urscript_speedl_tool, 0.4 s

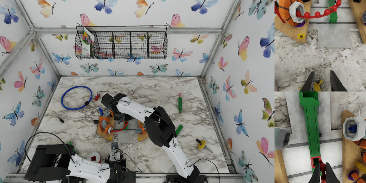R -62 815 453, 19 95 25, 98 -18 -9, 12. L -104 844 251, 0 62 78, 100 -1 0, 29. Camera 883, 0 78 63, 100 0 0

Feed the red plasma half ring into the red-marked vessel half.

speedl(in_tool([-0.008, 0.002, 0.000, -0.03, -0.02, 0.14]), a=5) # right
rq_move(228) # right
speedl(in_tool([0.000, 0.000, 0.000, 0.00, 0.00, 0.00]), a=5) # left
rq_move(177) # left
